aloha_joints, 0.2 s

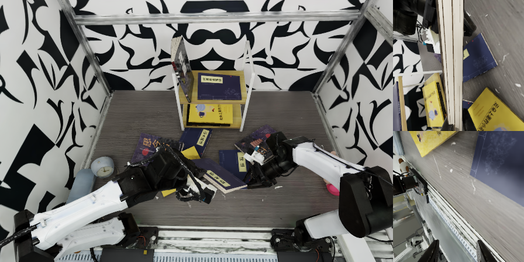R joints 17 85 48 -58 -49 2, 167 -118 108, -28 71 -65, 10 -65 -76, 39. L joints -57 53 45 -29 3 72, 166 45 211, 39 -69 -61, -60 31 -74, 6. Camera -122 45 873, 57 3 -82, 2 -100 -2
[-0.987, 0.928, 0.785, -0.505, 0.053, 1.254, 0.07, 0.304, 1.475, 0.841, -1.007, -0.858, 0.042, 0.43]

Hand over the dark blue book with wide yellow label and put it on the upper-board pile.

[-0.868, 0.949, 0.757, -0.181, 0.239, 1.365, 0.00, 0.295, 1.469, 0.807, -0.880, -0.878, -0.063, 0.48]
